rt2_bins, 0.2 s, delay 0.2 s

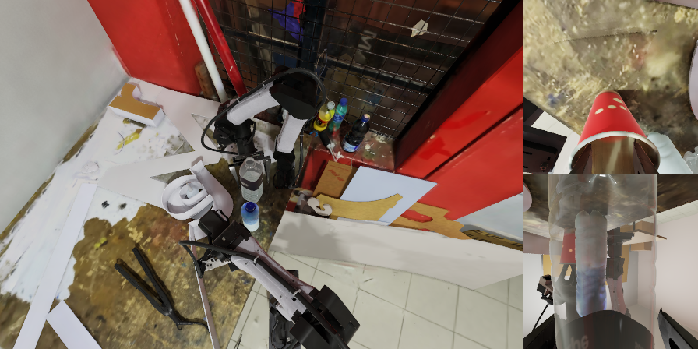R 117 -113 135, -25 88 -40, -96 -27 0, 91. L 158 106 86, 6 -5 -100, 46 -89 7, 34. Camera 78 230 895, 1 -44 -90, -100 -3 0

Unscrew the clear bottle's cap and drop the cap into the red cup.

0 133 114 129 114 125 122 0 128 129 141 129 129 128 163
